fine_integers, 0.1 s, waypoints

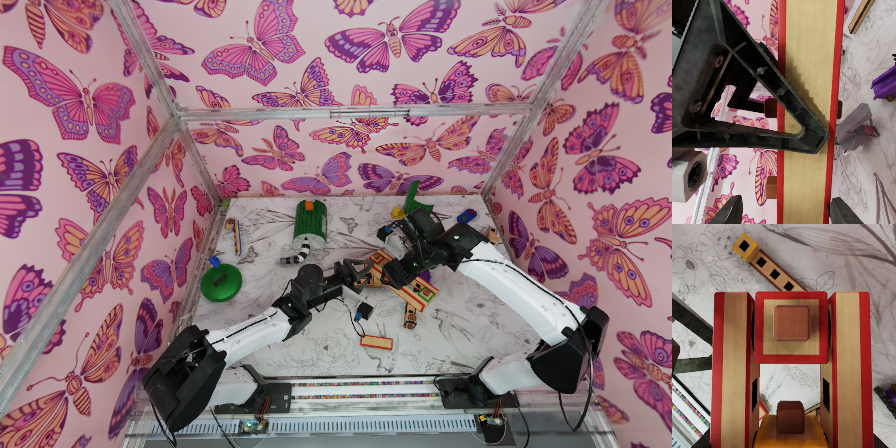R 257 -79 215, 20 38 -90, 66 -74 -16, 67. L 260 -14 226, 45 -89 -9, -17 2 -99, 52. Camera -105 73 888, 62 0 -78, -2 -100 -1
25670,-7871,21545,-26391,-9545,-4657,6711,25964,-1375,22568,-6497,20731,-19599,5170

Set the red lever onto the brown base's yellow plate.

25467,-8067,21345,-26492,-9532,-4630,2642,24503,653,21568,-7433,21058,-19498,5196
